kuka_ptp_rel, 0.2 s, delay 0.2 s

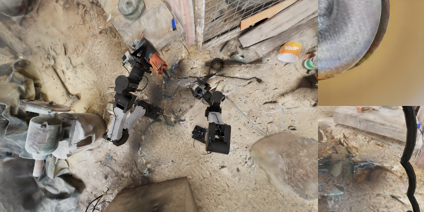R joints 17 93 18 53 -48 -28, 276 -13 107, 37 89 -26, 93 -34 17, 65. L joints -3 48 66 -17 1 -110, 300 213 465, 100 -7 1, 1 34 94, 55. Camera 167 -50 1118, -11 18 -98, 39 -90 -21

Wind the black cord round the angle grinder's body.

R: PTP_REL {A1 0.52, A2 0.02, A3 0.61, A4 -0.79, A5 0.54, A6 -0.07}
R: GRIP(23.7)
L: PTP_REL {A1 0.00, A2 0.00, A3 0.00, A4 0.07, A5 0.00, A6 0.00}
L: GRIP(13.5)
